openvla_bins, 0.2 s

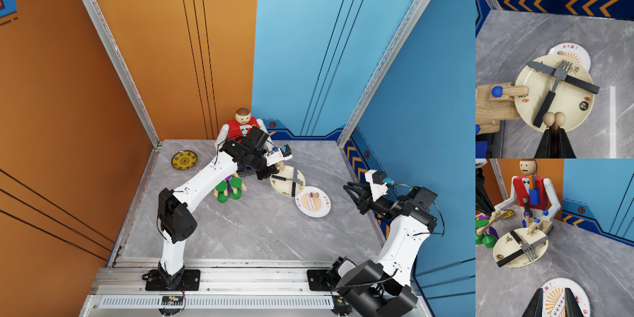R 397 100 696, -55 -45 71, 83 -43 36, 21. L 147 49 761, 69 33 64, 16 79 -59, 9. Camera 885, -1 -64 -77

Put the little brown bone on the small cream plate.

128 128 128 128 128 128 56 145 135 131 128 137 138 0
